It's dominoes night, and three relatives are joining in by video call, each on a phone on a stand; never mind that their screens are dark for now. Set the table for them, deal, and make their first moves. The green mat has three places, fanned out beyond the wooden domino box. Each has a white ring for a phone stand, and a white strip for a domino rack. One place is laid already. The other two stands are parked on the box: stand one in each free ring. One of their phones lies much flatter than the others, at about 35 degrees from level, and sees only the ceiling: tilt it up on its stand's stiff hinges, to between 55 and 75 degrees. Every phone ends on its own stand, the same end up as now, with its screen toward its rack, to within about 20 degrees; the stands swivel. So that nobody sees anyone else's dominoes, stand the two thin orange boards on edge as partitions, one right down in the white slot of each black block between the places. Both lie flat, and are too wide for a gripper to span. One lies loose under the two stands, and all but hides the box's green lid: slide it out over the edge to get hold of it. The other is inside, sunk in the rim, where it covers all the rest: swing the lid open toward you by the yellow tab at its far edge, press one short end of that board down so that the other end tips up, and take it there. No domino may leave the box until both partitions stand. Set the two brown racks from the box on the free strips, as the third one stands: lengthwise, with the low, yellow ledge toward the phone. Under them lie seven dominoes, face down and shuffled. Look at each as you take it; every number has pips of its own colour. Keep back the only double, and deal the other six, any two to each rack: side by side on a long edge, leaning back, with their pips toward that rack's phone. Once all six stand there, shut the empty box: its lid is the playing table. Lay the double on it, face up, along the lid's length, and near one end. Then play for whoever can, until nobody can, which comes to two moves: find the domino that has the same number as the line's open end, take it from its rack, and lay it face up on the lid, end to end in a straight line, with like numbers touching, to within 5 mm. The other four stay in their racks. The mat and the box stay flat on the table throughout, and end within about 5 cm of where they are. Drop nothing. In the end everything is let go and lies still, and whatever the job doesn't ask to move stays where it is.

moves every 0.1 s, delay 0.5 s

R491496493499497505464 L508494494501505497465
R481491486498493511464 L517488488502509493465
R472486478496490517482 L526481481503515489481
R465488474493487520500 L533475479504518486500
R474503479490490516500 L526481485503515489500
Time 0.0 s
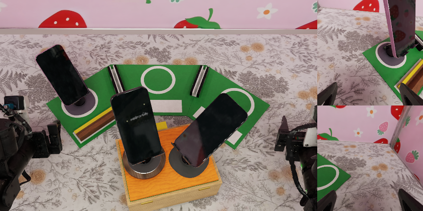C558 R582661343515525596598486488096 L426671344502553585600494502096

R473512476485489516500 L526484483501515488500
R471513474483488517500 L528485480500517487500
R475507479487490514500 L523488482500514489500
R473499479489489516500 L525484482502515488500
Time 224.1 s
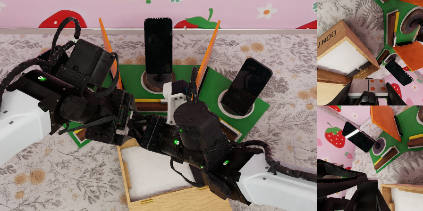C558 R484649332425540554557580520026 L484648333546585525522462590053

R508495495500500500511
R516493489 L501497501
R524498488498500493500 L491497508503502505490
R527505490496498487500 L480499514505505512490
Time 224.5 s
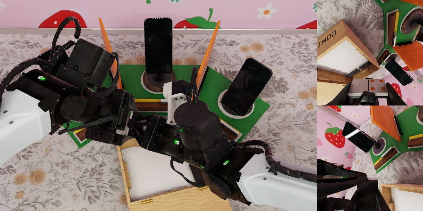C558 R484649332425540554557580520031 L484648333546586525522462590053

R526520497493498480500 L471501520506508519490
R524531499490497475500 L464505521507509523490
R521532501490496473500 L462511519506510526490
R521532501490496472500 L463514515506511527490
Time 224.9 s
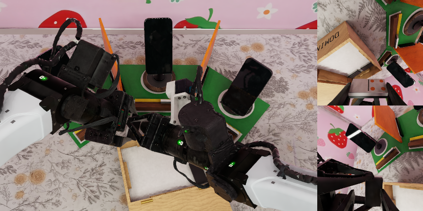C558 R487644330425537554556580522041 L483649332544587523523464590053

R521536501489496470500 L465517514506511527490
R522542500488496469500 L466519515507511527490
R525544500488497467500 L468521515508510527490
R527543499488498467500 L469523515508510528490
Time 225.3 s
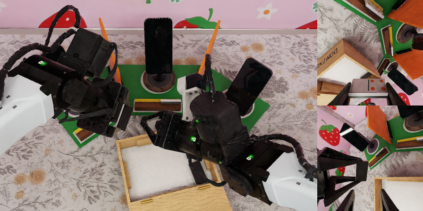C558 R495644331433553552570568521041 L474650340527593527538464585053

R528540500488498467500 L470527515509510528490
R529538500489498468500 L471529515509510528490
R531538500489498467500 L471530516509510528490
R531537499489499468500 L474528517510510527490
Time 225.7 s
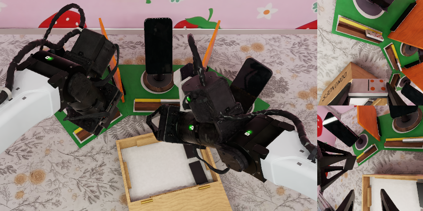C558 R498648333445570545583551521041 L466655343507595530555471579053

R527532498490500474500 L482519515509508520490
R526530497491500477500 L486517513508507517490
R525528497492500478500 L489514512507505513490
R522527499492500479500 L490516510506505512490
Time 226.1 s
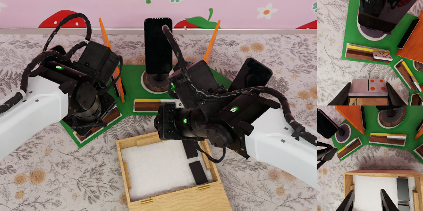C558 R503653335464584539593530522041 L458665346485592536568483572053

R520526499493500481500 L491516507505504511490
R519526498493500483500 L494510506504503508490
R518526497493500485500 L497504505504502505490
R516526498494501486500 L498501504503501504490
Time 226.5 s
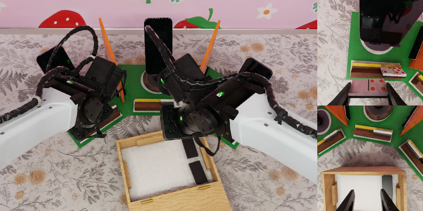C558 R507656335477591535596516523041 L454670348475588542574489567053

R515525499494501486500 L498502501502501503490
R515525499494501486500 L497502500501501503490
R514523499495501487500 L498503500501501503490
R513521498495501489500 L498502499
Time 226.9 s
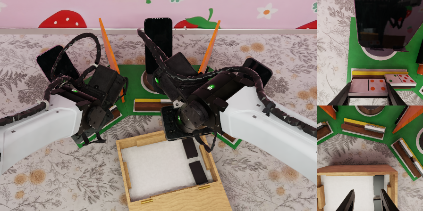C558 R510659336487594533597505524041 L452674350471585544576492564053

R512519497495501491500 L499502499
R510517497496501492500 L499502499
R509516498496502493500
R509516498496502493500
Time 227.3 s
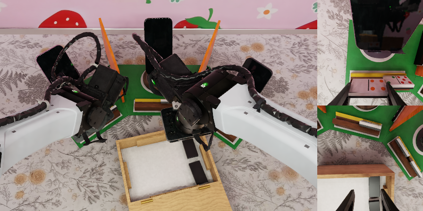C558 R512662336494595531597499524041 L452674350470584546577493563053

R509517497496502493500
R508515497496502494500
R506509497497502496500
R504503499
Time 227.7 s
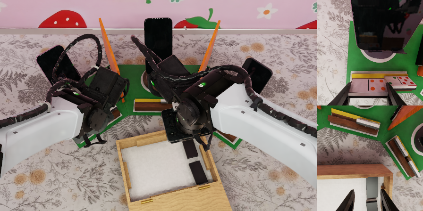C558 R512662336495595531597497525041 L452674350469583546577493563053

hold
hold
hold
hold
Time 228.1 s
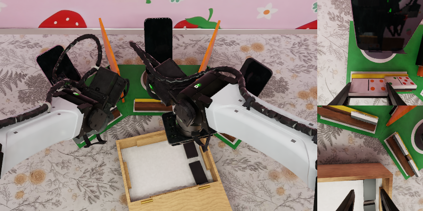C558 R514666336500596527597493525041 L452674350469583546577494563053

hold
R500509498498500499494 L500505499498499500490
R500515497497500498494 L500508497497498501490
R501520496496500497500 L500510497496498501490
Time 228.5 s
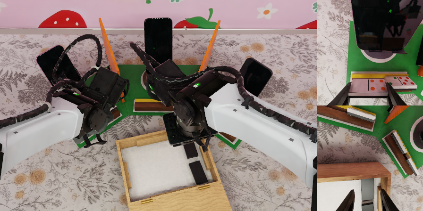C558 R515666336501596527597492524041 L452674350469583546577494563053

R501518496496500497500 L500507497497498501490
R501515496497499498500 L501504499
R500512496497499498500 L501501500499498500490
R501512496498499498500 L501502500
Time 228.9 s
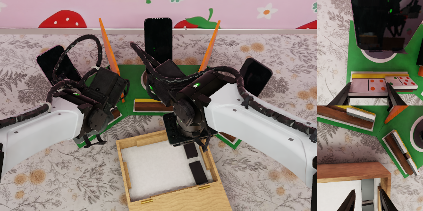C558 R515667336502597526597492523036 L452676350469584545577495563053

R501513496497499498500 L500503500499498500490
R501513496497499498500 L501503500
R501513496497499498500 L501503500499499500490
R500509496
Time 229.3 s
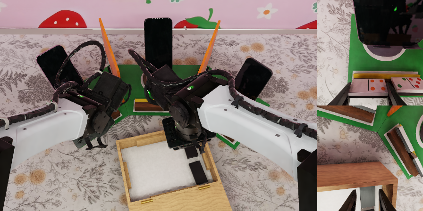C558 R515672335505597523597490523036 L451679349467585542577499564053

R500506497
R499503497
R499503498
R499503498
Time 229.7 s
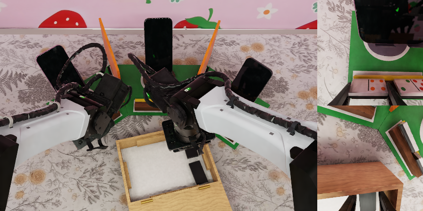C558 R516675335507598521596488524036 L451681348466585541577500564053

R499503498
R499503498
R500503497
R501503498
R501503498
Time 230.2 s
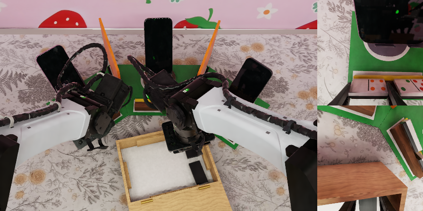C558 R516676334507598520596488524036 L451681348466585541577500564053

R501502498
R500502498
R500501498
R500501499500500500483 L501500500499500500514
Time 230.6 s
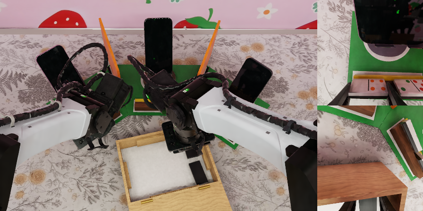C558 R516676334507598520596488524036 L451681348465585540576500565053

R500500499500500500483 L501500500499500500511
R500500500500500500492 L500500500500500500507
R500500500500500500493 L500497500
R500500500500500500493 L500497499
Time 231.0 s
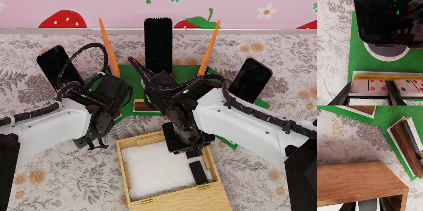C558 R516676334508598520596488524032 L451681348465585540576500565055

R500500500500500500493 L500497499
L500497499
L500497499
L500497499
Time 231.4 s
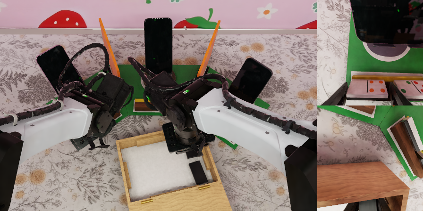C558 R516676334508598520596488524027 L452682349466585540576500565064

L500497499
L500497499
L500497499
L500497499
L500497500
L500498500
L499498501
L499498501
L499498501
L499498501
L499498501
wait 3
R500488500
R500477499
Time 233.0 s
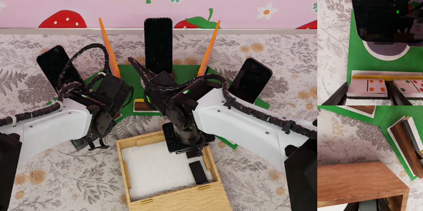C558 R516676334508598520596488524027 L452681348466585540576500565064

R499463500 L501489503503500498500
R498450502 L502478505506500497500
R496449502505503508490 L504466507507500495500
R496452500508505514490 L506460507507500494500
R496460498509507518490 L517463502502499489513
R492465501511508522490 L528466498497498484513
R490474505510507519490 L526476497496498485507
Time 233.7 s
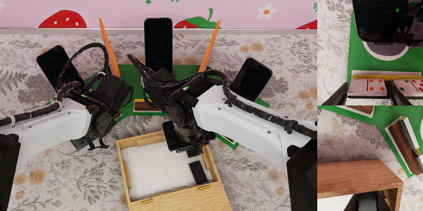C558 R516671335508598519596487524027 L452679349467585542576498565064

R488477508511508520490 L529482491493498483500
R485477510513509523490 L532485486490498481500
R484475511514510526490 L536483487489498477500
R483471513516510528490 L539481488490498475500
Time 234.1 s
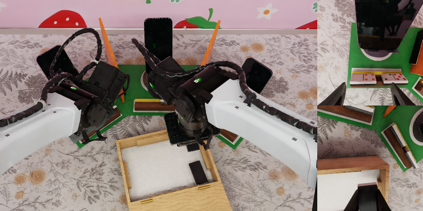C558 R515662333497597525598498519027 L456665350475585546575487565076

R480469517517510530490 L539483486489498474500
R480469517518510530490 L539483485488498474500
R479469518518510531490 L540481486489498473500
R478468519518510531490 L541480487489498473500
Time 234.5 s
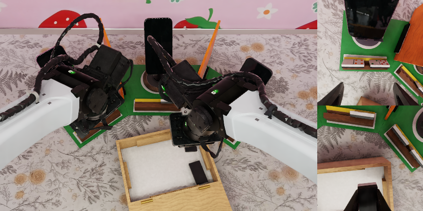C558 R514662332484594532599513512027 L464659348490592539570478568076

R478466520519510532490 L542481486489498473500
R478464521519510532490 L544479486489498473500
R478462521519510532490 L548480486489498472500
R478460521519510531490 L548481486490498474500
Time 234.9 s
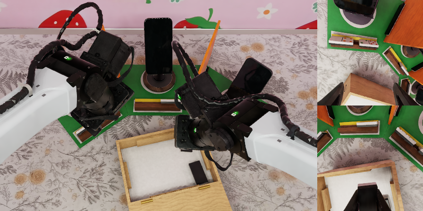C558 R512662333469585543594532505027 L474654345512595530562470572076

R481459518517507526490 L540485490493499479500
R483458517517507525490 L536489496495499482500
R483457516517507524490 L533493500497499484500
R485459514516506523490 L530497502498499486500
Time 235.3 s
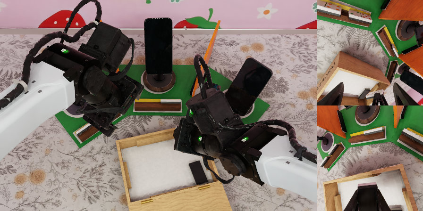C558 R509663335457572555586552500027 L484650340532592520553465577076

R487461512514505519490 L525500502498499489500
R490464511512504515490 L519506502498500492500
R491468509510503511490 L516509503499500495500
R493472507508502508490 L514512504499500496500
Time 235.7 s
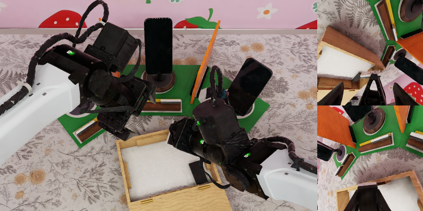C558 R507662337451560563577564499027 L492648338544588515547463580076

R494475506507501506490 L514514504499500497500
R495477505506501506490 L514516505499500497500
R496478505506501505490 L513517505
R497481504505501504490 L512518505
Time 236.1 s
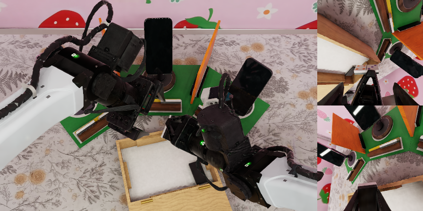C558 R505658339447551568569572501027 L496648338550585516543460581076

R498486503504501503490 L510517504
R499492502 L509515504
R499497501 L508514503
L508514503
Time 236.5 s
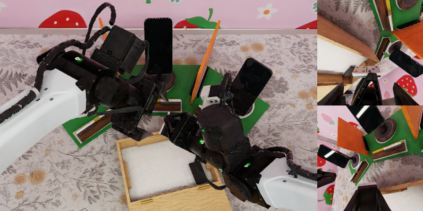C558 R504656339446547570567574502027 L498648338551584517542458581076

L508514503
L507512502
L505506500
L503500500
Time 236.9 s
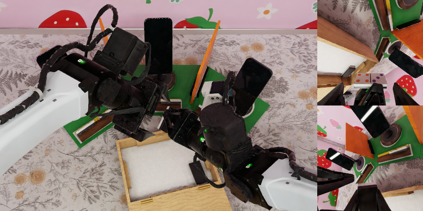C558 R503653340446543572565576504027 L498649338551584517542458581076

L501498500
hold
hold
hold
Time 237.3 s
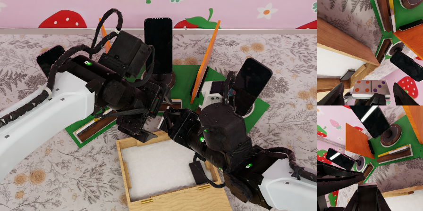C558 R503653340446543572565576504027 L500653339552584515542460581076

L502498500
L505497500
L504497500
L503497501
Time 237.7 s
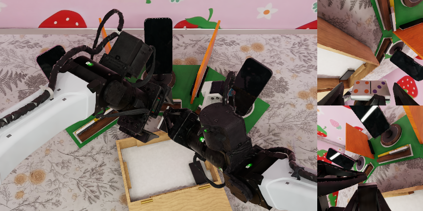C558 R503652340445543572565576504027 L500653339552584515542459581076

L501497503
L501497503
L501497503
L500497502
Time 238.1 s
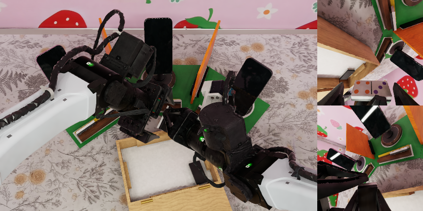C558 R503652340445543572565576504027 L501653338552584515542460581076

L500498501
hold
hold
L499501500500500501469
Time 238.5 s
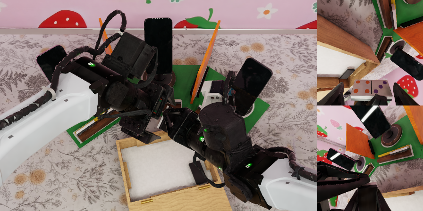C558 R503652340445543572565576504027 L502653339553584515542459581076

L499501500500500501469
L499500500500500501484
L500500500500500500492
L500500500500501500492
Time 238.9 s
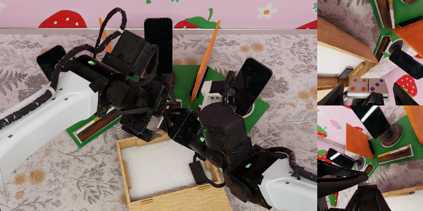C558 R503652340445543572565576504027 L502652339553584515542459581076

L500500500500501500492
R500500500500499500516
R500500500500499500516
R507495491500499499511
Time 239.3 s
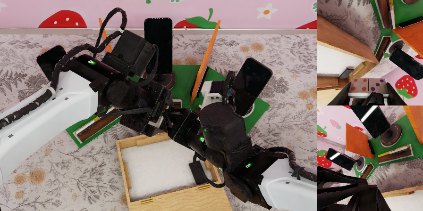C558 R503652340446543572565576504027 L502652339552584515542459581053

R513490482
R518494475497496493493 L497498509505504505490
R520507472493493485493 L493497517509509510490
R517525474489490478500 L491497524512512514490
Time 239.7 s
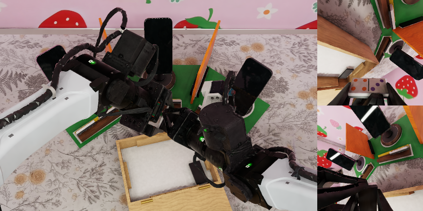C558 R503652340446543572565576504041 L502652339552584514542460581053

R515535475486488474500 L487500523513514517490
R513533478486487473500 L485505520513515519490
R512529479487487473500 L484508518513515520490
R513528480487487473500 L484511517513516521490
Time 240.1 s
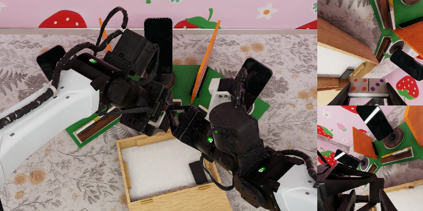C558 R507645335445544571568573507035 L502651342549585516547458577053

R514531479487487472500 L485513518514516521490
R515535479485487471500 L486515518514515520490
R516537477485487470500 L487517518515515520490
R517536477485487470500 L489517519515516520490
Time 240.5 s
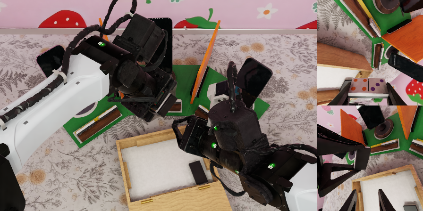C558 R510649330450562561582557509035 L500651349538590522564457563053

R519533477486487470500 L491517521517516519490
R520533477486487470500 L491519522517516519490
R521533477486488470500 L490522522517516519490
R521536478487489471500 L489523524517516519490
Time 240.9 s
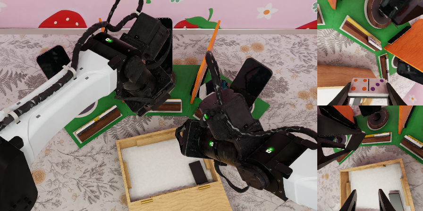C558 R512653326460577549591538515035 L497656354525593528580464548053

R522538479487490473500 L489523525517516519490
R519531483490493479500 L490521527517515518490
R516522488493496486500 L491518526516514516490
R512513493496498491500 L492514523514512514490
